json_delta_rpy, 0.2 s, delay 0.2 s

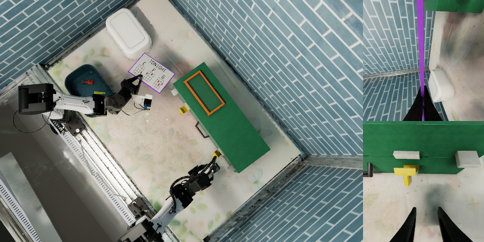R 361 -313 43, 69 -2 -73, -2 -100 1, 39. L 381 191 147, 94 26 -21, -21 -3 -98, 4. Camera 307 -181 1269, 8 10 -99, 77 -64 0

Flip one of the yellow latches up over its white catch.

{"right": {"position": {"x": -2.3, "y": 8.6, "z": -5.9}, "rotation": {"roll": 0.1, "pitch": -1.3, "yaw": 0.2}, "grip": 0.40}, "left": {"position": {"x": 0.7, "y": -43.3, "z": -4.9}, "rotation": {"roll": 1.4, "pitch": -0.5, "yaw": -5.2}, "grip": 0.00}}
